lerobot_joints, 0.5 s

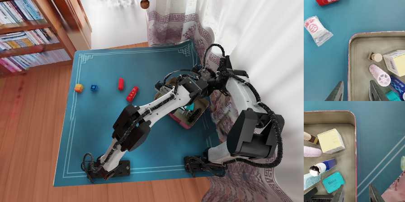R joints -12 95 68 -46 -25 -53, 362 -232 116, 36 37 -86, 71 -71 -1, 34. L joints -56 126 111 -80 -24 -102, 286 -69 108, 30 29 -91, 71 -70 2, 39. Camera -2 19 816, 39 -1 -92, -6 -100 -1
{"right_j1.pos": -12.0, "right_j2.pos": 94.7, "right_j3.pos": 67.8, "right_j4.pos": -45.7, "right_j5.pos": -25.5, "right_j6.pos": -52.6, "right_grip.pos": 37, "left_j1.pos": -56.2, "left_j2.pos": 125.5, "left_j3.pos": 111.0, "left_j4.pos": -79.8, "left_j5.pos": -24.3, "left_j6.pos": -102.4, "left_grip.pos": 42}

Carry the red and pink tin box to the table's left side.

{"right_j1.pos": -12.0, "right_j2.pos": 94.7, "right_j3.pos": 67.7, "right_j4.pos": -45.5, "right_j5.pos": -26.0, "right_j6.pos": -52.7, "right_grip.pos": 36, "left_j1.pos": -56.3, "left_j2.pos": 125.1, "left_j3.pos": 111.0, "left_j4.pos": -81.5, "left_j5.pos": -25.0, "left_j6.pos": -102.5, "left_grip.pos": 42}
